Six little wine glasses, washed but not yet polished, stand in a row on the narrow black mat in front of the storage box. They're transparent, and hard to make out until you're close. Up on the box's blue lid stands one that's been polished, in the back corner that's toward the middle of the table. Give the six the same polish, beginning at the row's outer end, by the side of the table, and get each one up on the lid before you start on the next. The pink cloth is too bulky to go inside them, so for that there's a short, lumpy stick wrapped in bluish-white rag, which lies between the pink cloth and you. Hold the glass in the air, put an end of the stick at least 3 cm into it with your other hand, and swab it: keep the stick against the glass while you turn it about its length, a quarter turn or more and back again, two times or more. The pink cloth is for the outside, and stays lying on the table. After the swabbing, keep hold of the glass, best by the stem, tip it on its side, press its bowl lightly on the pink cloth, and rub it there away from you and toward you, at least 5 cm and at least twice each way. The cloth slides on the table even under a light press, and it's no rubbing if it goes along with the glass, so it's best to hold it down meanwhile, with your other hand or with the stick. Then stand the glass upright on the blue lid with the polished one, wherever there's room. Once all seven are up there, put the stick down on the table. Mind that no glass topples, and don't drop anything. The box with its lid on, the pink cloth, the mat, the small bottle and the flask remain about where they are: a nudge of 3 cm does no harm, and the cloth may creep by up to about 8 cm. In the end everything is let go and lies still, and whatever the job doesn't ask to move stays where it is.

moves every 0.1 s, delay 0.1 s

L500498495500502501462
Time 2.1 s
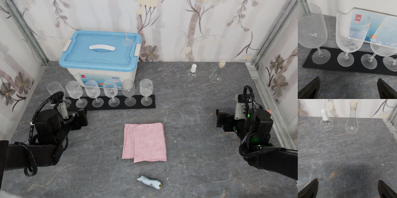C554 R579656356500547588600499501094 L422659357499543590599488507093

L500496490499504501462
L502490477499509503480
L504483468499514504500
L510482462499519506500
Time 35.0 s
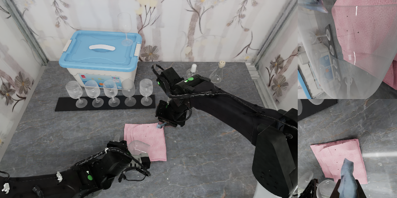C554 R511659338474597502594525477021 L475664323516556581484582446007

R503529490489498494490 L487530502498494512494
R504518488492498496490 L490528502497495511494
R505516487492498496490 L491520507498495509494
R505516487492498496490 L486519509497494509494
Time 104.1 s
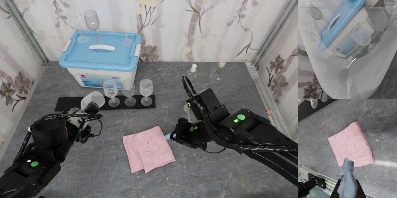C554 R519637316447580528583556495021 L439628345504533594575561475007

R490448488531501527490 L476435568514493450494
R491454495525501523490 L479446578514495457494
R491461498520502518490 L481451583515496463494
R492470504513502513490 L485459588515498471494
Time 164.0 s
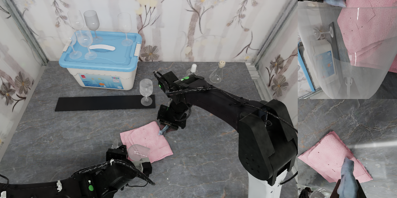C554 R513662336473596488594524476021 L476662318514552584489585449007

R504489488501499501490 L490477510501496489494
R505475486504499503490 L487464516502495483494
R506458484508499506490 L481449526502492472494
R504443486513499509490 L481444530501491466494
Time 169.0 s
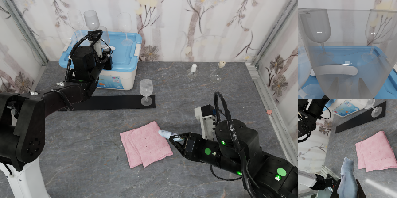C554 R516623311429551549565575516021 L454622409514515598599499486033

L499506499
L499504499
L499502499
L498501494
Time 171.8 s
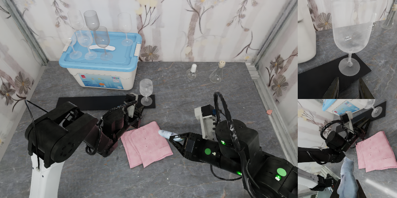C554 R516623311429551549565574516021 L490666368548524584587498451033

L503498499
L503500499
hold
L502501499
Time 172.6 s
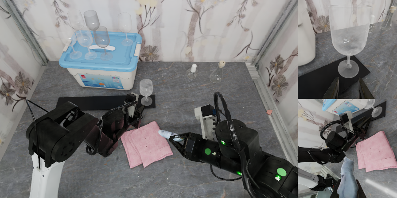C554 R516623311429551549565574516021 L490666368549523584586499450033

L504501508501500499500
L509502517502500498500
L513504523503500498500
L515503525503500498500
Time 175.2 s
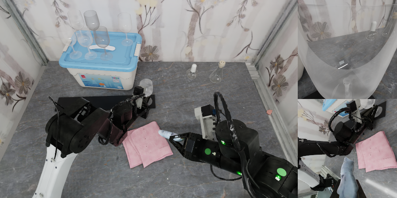C554 R516623311429551549565574516021 L498667381551516585586500449006

L500500500500500500495
L500500500500500500495
L500500500500500500495
L499495498
L498490497
L494479488500502503495
L490468480499503506495
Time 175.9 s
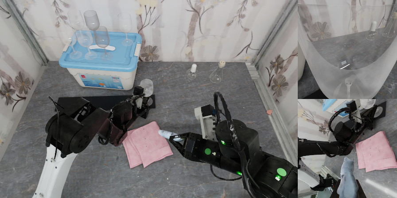C554 R516623311429551549565574516021 L498667380551516585586500449006

L485462464498508514495
L481456457500512519495
R495503501 L476463454501516524495
R490505502 L472475454501518527495
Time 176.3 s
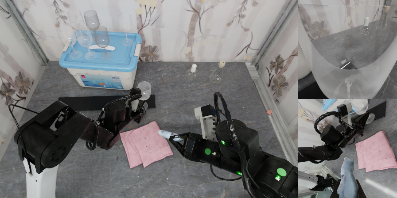C554 R516623311429551549565574516021 L492656367554528579580511441006

R481509505 L469493456501521531495
R473512508 L467504455501523533495
R469513511 L465510457502525533495
R468512513501504502490 L465512457503526533495
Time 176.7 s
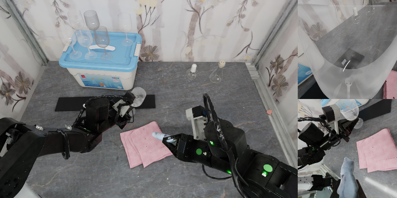C554 R510627311429553546566573517021 L482654357557542571565530430006

R468509514502504503490 L466512459503527532495
R468507515502505503490 L467512458503528532495
R468505515502505504490 L469511460503527529495
R467503515502504504490 L470511460503526527495
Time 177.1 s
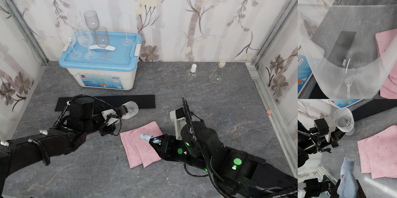C554 R499634313430555546567572517021 L468657347555560558532549419006

R473502513502504504490 L478509466502521521495
R478501511502504504490 L485508472501517516495
R487499508502504504490 L493504480501512509495
R492498506501504503490 L497500486501508504495
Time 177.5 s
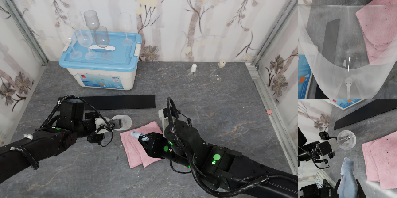C554 R492635316429553547566573517021 L461660340551570550509554416006

R496497505501503502490 L499497491501506501495
R497499504500503502490 L501494494501504499495
R497501503 L501493495501503499495
R498502502 L502492496502502498495
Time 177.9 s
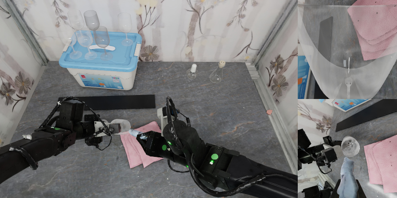C554 R491634317429551548565574517021 L461661338551572548505554416006

R499502501 L502493497502502498495
L501496498
hold
hold
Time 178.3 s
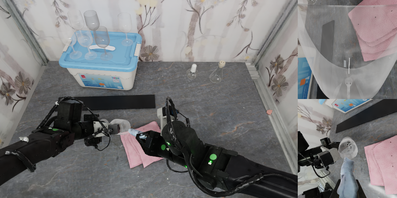C554 R491634317430551550565575516021 L461659338553570549504555417006

R500502500
R500502499
R500502499
hold
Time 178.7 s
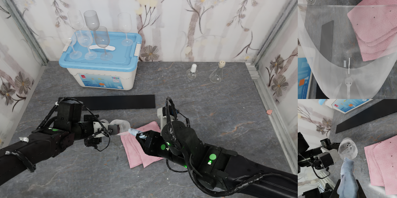C554 R491634317430551550565575515021 L461659337553570548504555416006

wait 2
L506496500501501500495
R500501499500499500490 L511492499502503500495
L519486497504506499495
L525480496506508498495
R496504501500499499490 L526478496507508498495
R493506504499499498490 L526477498507508498495
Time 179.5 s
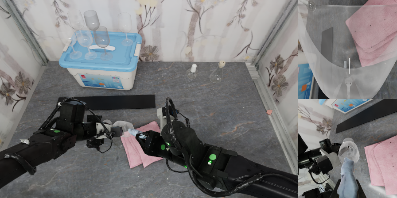C554 R491634317430551550565575515021 L467657335557568547499557418006

R492507507 L519481501506505498495
R492502509500500498490 L514483504505504498495
R498495515501502500490 L509486505504502499495
R505492521501505501490 L507486506504501499495
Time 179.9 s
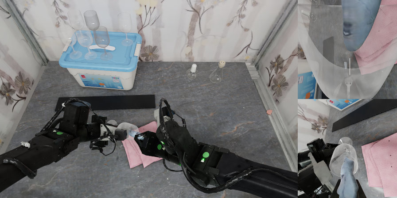C554 R489638319431554548567573514021 L470655334559566546496559419006

R510493523501506501490 L507487506504501499495
R512494524501506500490 L505488506503501499495
R511497519517493487490 L505488506503500499495
R512501518533481474490 L505489505503500499495
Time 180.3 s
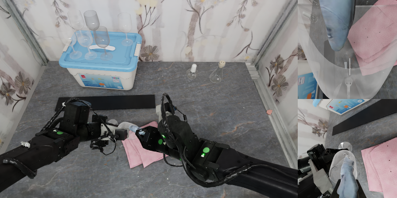C554 R490637322432553550567573513021 L471654334560566546496560420006

R514504517546471462490 L504493503
R516505517553466455490 L503496501
R517505519556464452490 L501498500
R518505520558463451490
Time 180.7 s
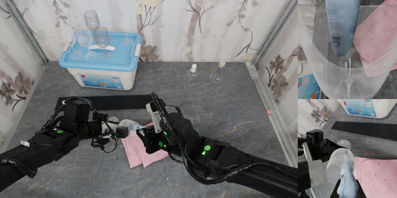C554 R491636324432553551571530563021 L472651335560564548496562422006

R518503521559463450490
R518502522559463450490
R517500522560464449490 L500502498
R517498523561464449490 L500502498
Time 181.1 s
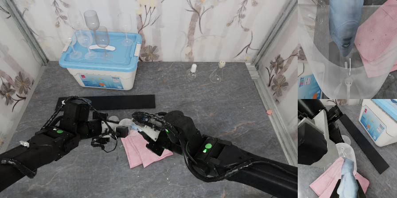C554 R492636325432552551536462585021 L472651336560564548497562422006

R516498522545476462490 L500502498
R515498521529488475490 L499502499
R514501518499510499490 L499502499
R514503515476527517490 L499502499
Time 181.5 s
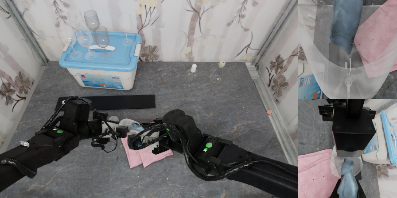C554 R492636325432552552502431572021 L472651336560564548496562422006

R513505512459539531490 L499502499
R512506510450545538490 L499502499
R511507508445548541490 L500502499
R510508506442550542490
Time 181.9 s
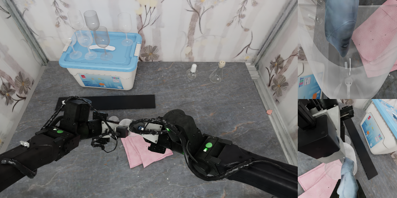C554 R491636325431552551543472586021 L472651335560564548496562422006

R508507505441550543490
R507506505440550543490
R506504506440550543490
R505502506440550544490
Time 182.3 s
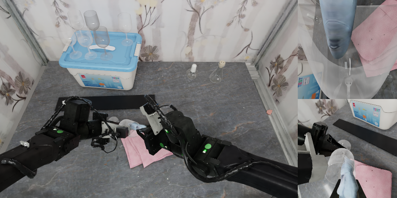C554 R491636324431552550571541557021 L472652335560565547496561421006

R506502507456538531490
R507502509473526518490
R510504510502505495490
R512506511525488477490
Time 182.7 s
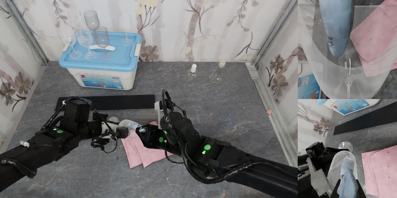C554 R490636324430552550567571520021 L472652335560565547496561421006

R514507514542476464490
R517507515551469456490
R518507517556466452490
R519506519558464451490
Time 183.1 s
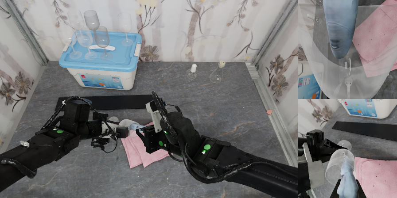C554 R491636324431552550570531564021 L472651335560564548496562422006

R519504520559464450490
R519503521560464449490 L499502499
R518501521560464449490 L499502498
R517498523560464449490 L499502498
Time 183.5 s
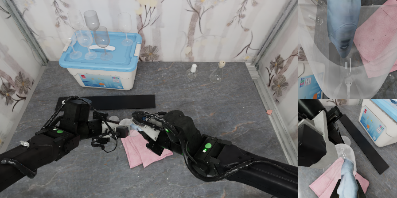C554 R491636325432552552536462585021 L472651336561563548496563422006

R517498522544476462490 L500502498
R516498521529488475490 L499502498
R515502517499510499490 L499502498
R515505514476527517490 L499502498
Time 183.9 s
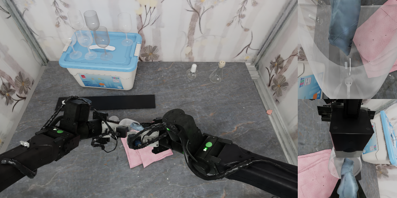C554 R492636326432552552502431572021 L472651336561563548496563422006

R513506511459539530490 L500502498
R513507509450545537490 L500502498
R511508507445548541490 L499502499
R510508506442550542490
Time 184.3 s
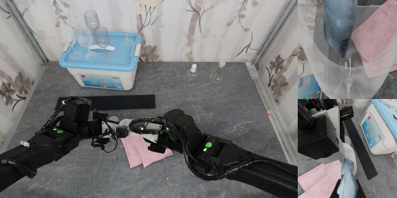C554 R491635325431552551543472586021 L472651335560564548496562422006

R509507505441550543490
R508506505440550543490
R507504505440550544490
R505502505440550544490
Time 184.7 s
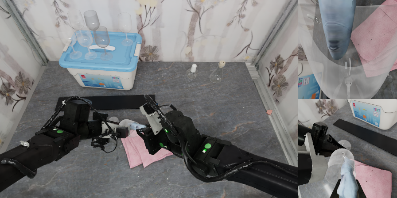C554 R490636324431552550571541557021 L472652335560565547496561421006

R498503494456534530490
R491503482472518517490 L501498501
R494503485486509508490 L500498502
R497503490492504503490 L500499502
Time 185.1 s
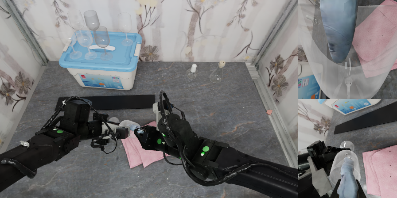C554 R488636320430552548567572520021 L472652334561564546495561421006

R504503499495504501490 L499499503
R505503501497504500490 L499499503
R505503501498503499490 L499499503
R505503501 L499499503
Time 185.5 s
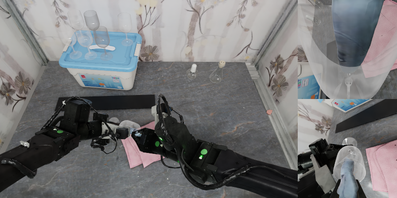C554 R487636320430552549566574516021 L472652334561565546495561421006

R504503500 L499498503
R503502500 L499498503
R502500500 L499499503
L499499502
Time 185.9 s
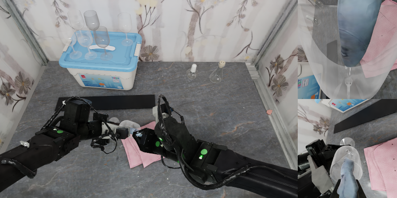C554 R488637320431554549567573514021 L472652335561564546495561421006

L499499502
R501498500
R500498500
R500498500
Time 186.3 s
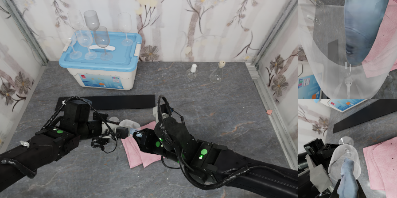C554 R488637320431554549567573514021 L472651335561564547496562422006

hold
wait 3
R506496495501499502490
R513492491503499504490
R528482479506499508490
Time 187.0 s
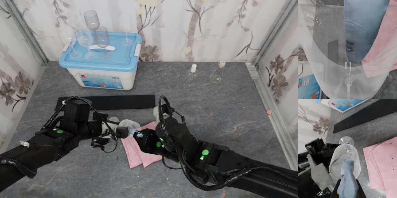C554 R491637318431553549567573514021 L472651335560564547496562421006

R537473471508498512490
R540476476503498508490 L501501498502499502495
R536482486498498504490 L501503496503497504495
R523502504487497492490 L501505492506494507495
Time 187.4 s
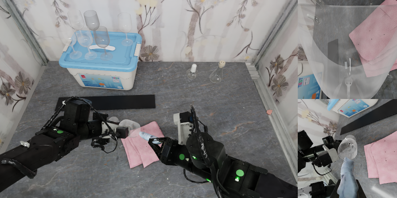C554 R504626312426540554557580520021 L472653334559565548495562422006

R515523513478496482490 L501504490509492509495
R507529519472494477490 L500503492512490510495
R504529519470492476490 L498502495513488511495
R506529515469491477490 L496503497514486511495
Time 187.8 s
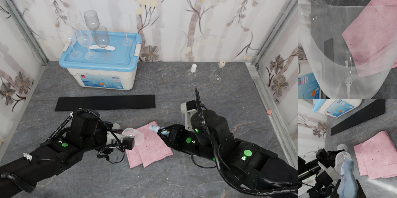C554 R508631321436563544571571501021 L474656328550567555491567426006

R507530513468491477490 L495502498514485511495
R509531511468492477490 L494502499515484511495
R511530510468492477490 L494501500515484510495
R512536508468493477490 L493502500516484510495
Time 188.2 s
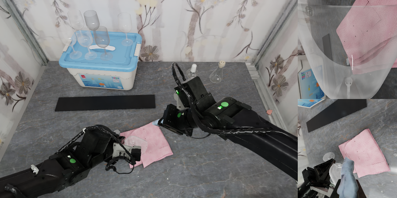C554 R509638332452585522584552486021 L475660324537566566488573433006

R514541507468494478490 L493505499515484510495
R513543498474494483490 L492507499515484510495
R512539490480495488490 L492506499514484510495
R508539486483496491490 L492502501514485507495
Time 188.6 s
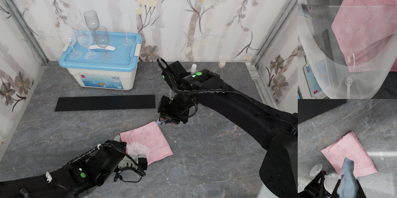C554 R512650337468595500592532478021 L476665320523562575484579440006

R502541491485497493490 L493499502513486506495
R499546496485498493490 L492506504508489507495
R498545499486498494490 L492514505503492509495
R498528499490498497490 L494519506500494510495
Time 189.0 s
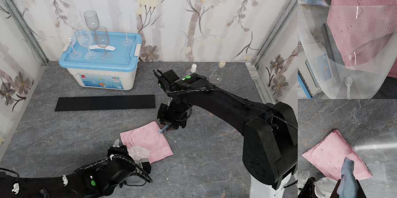C554 R512662336474596489594523476021 L474669319512559580481580444006

R499516498493498498490 L498519506499496509495
R501517493492498498490 L495517509498496509495
R502517491492498497490 L490517510497495510495
R502517489491498497490 L487517520496492510495
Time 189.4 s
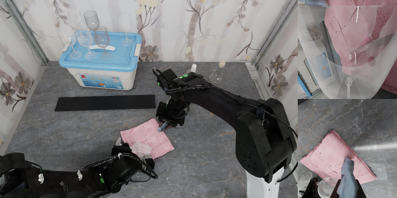C554 R512662340473596491594525476021 L477669323509555583485583446006

R503517488491498497490 L484517531495489509495
R504516486491498497490 L481518539495487509495
R504516485491499497490 L481519539494487509495
R504516485491499497490 L484518529494491509495
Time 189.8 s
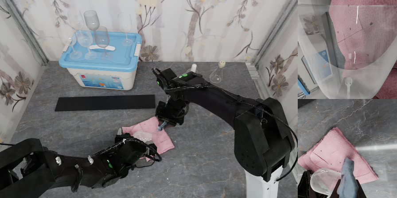C554 R511662341472596492594525477021 L477669337499554584495584446006

R505516484490499496490 L484520521494493510495
R506516483490499496490 L483520502493497510495
R505515481490499496490 L484520489493500511495
R505515480490498496490 L484519472493504512495
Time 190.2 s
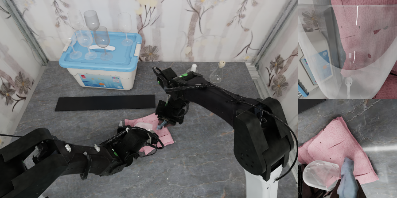C554 R511662342472596493594526476021 L477669342496554584497584445006

R505515480490498496490 L485519457493508512495
R505515480490498496490 L485519446492512513495
R506515481490499495490 L489518442492515513495
R506515482491499495490 L490518452492513513495
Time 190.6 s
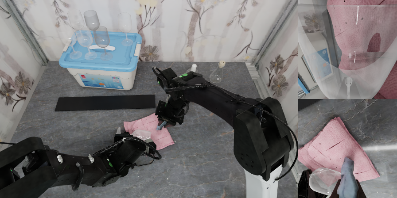C554 R511662341471595491594526477021 L476669331502554584491584447006

R506515483491499495490 L489518462493511513495
R506515484492499495490 L487517483493504512495
R506515484492499495490 L485517496494500511495
R507515484492499495490 L484517514494494511495
